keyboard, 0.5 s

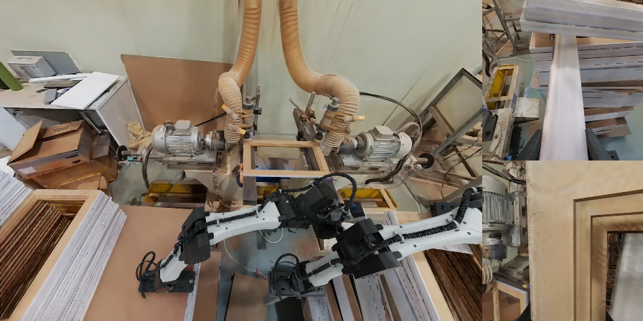R 606 513 233, 41 78 47, -3 53 -85, 39. L 348 565 222, 89 44 -12, -14 0 -99, 40. Camera 849, 2 75 66, 100 -3 0

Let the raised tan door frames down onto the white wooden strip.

R> d1 f28 w3 k4 e1 x39 L> f6 w1 x40
